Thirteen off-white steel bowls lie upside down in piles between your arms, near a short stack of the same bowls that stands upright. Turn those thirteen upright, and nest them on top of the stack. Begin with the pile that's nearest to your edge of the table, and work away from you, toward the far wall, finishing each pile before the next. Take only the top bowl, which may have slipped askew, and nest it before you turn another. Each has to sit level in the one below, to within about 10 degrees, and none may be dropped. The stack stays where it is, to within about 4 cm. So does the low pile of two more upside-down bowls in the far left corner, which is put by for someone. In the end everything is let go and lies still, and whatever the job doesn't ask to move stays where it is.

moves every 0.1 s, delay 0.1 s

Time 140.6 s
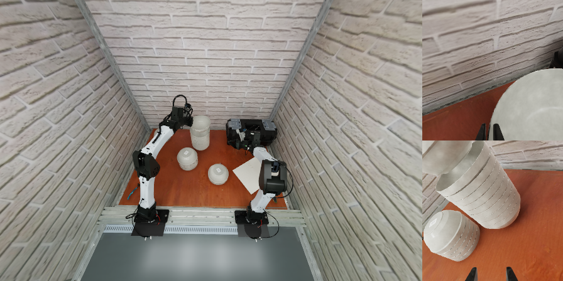C551 R536679389418537544557563553023 L467654428535548580592499461006

R519556441435513495500 L497538502498501503495
R516548432435512495500 L496534499497501504495
R512535429440509495500 L494540496493500506495
R509525429444508496500 L493552493489500508495
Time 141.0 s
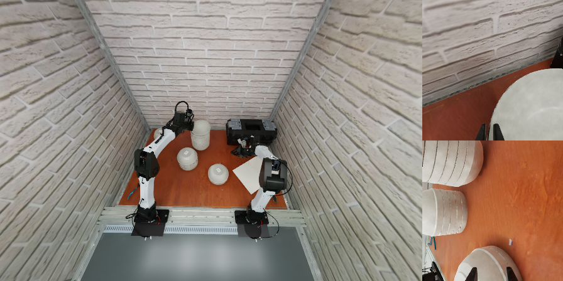C551 R541695373425562523564577503023 L467661428535549580592500460006

R504514440454506497500 L493551493488500507495
R501506451463505497500 L493551493488500507495
R497502465475503498500 L493551494488500507495
R494500476483501499500 L494550494488499507495
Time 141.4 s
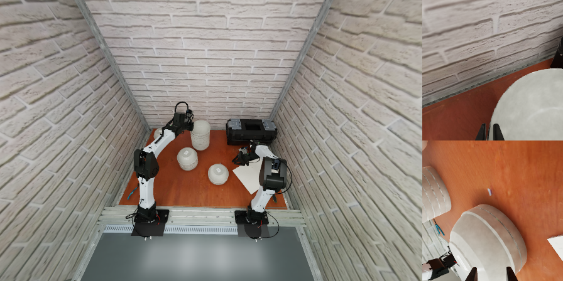C551 R542699359428570504566570473023 L467661428535548580592500460006

R495499484489501500500 L494551494487499507495
R495499488492500501500 L494550494487499507495
R495498489493500501500 L494550493487500507495
R496498490494500501500 L494549493488500507495
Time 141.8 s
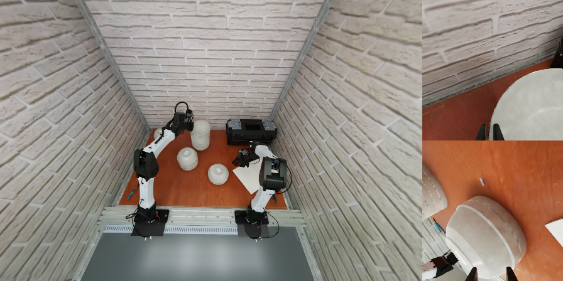C551 R542699358429570501566568469023 L467661428535548580591500460006

R496498490494500501500 L495548493488500507495
R496498490494499501500 L495548493487500507495
R496499491495499501500 L495548494487500507495
R497499494497500501500 L495548494487500507495
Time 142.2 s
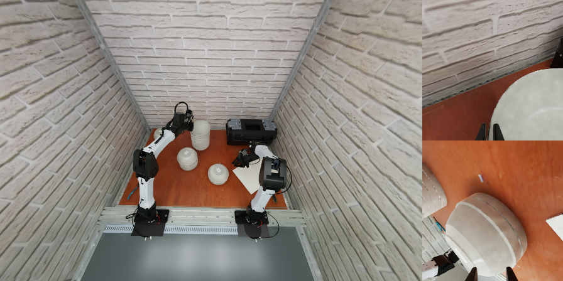C551 R541699356428570498566567467023 L467661428536548580591500460006

R499499497 L495548494487500507495
L495547494487500507495
L495547494487500507495
L495547494487500507495
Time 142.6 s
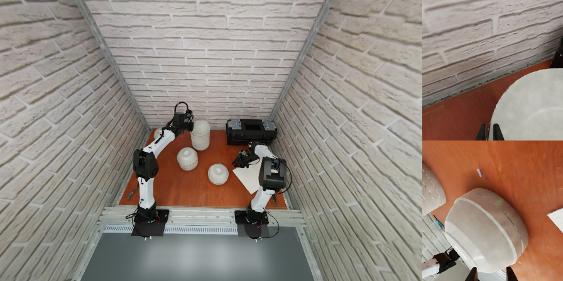C551 R541699355428570497566567465023 L467661428536548580591500459005

L495547494487500507495
L495520492492500504540
L496492491496500501540
L492474482496500501540
R500499502 L490451475499500500540
R500499502 L493436454501504500540
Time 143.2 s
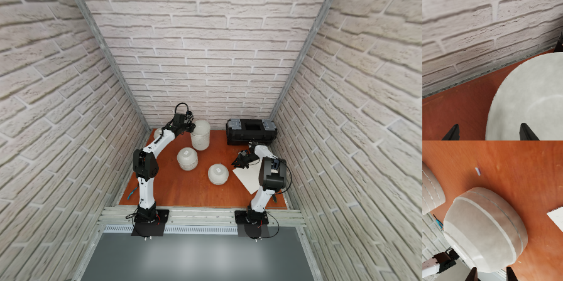C551 R541699355428570497566567465023 L466664425534554577591500459060

R500499502 L498423437504507500524
R500499502 L512439424504512501507
R500499502 L526468419501517502500
L539507421496521505500
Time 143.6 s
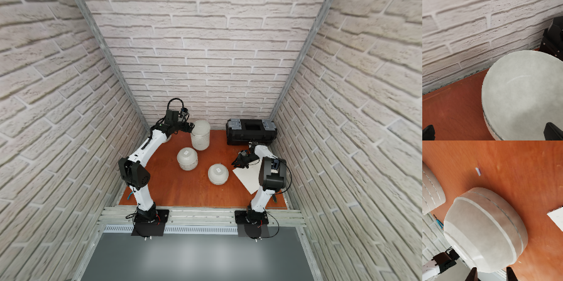C551 R541699355428569497566567465023 L465644404538553576588503453093

L542530427493523506500
L538540432493522506500
L535537434495522505500
L534532437498522504500
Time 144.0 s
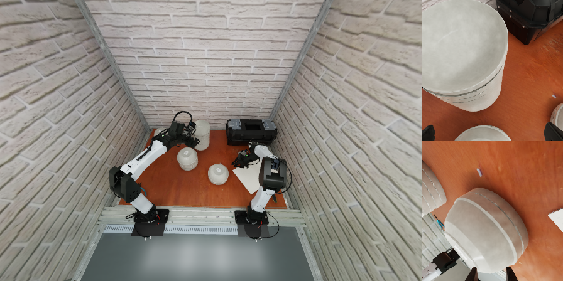C551 R541699355428569498566567466023 L476662380548567557575503434093

L534529441500522502500
L532532445501521501500
L530536447501521500500
L530539451501521499500
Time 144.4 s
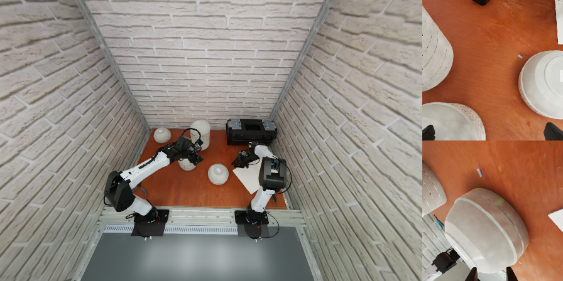C551 R541699355428569498566567466023 L484681359552575541559503419093

L530540455501520499500
L531542462502519498500
L531545468502517497500
R500499503502500500500 L529545481501513497500
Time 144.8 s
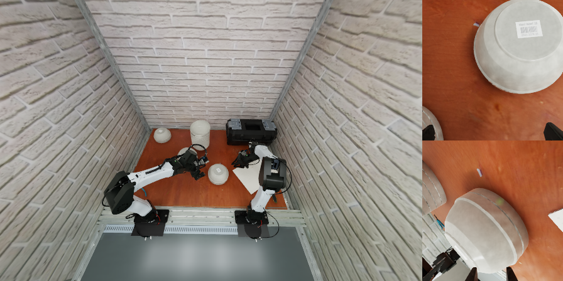C551 R541699355428569498566567466023 L490699343555579527542502409093

R500499507504500500500 L527543491500509498500
R503514506506503502500 L524529501500506497500
R506528503508506503500 L521518504501504496500
R498539497505506504500 L521508506500502497500
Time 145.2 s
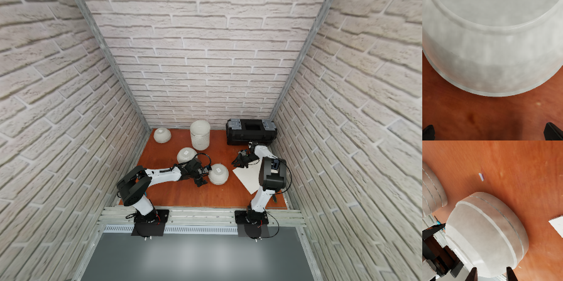C551 R541703355427568501564569467023 L493715340553582521536500407093

R489541498503506503500 L522503505
R484531500502503502500 L524499506
R483526497500500501500 L526493509501501496500
R489516500 L522489509501500496500
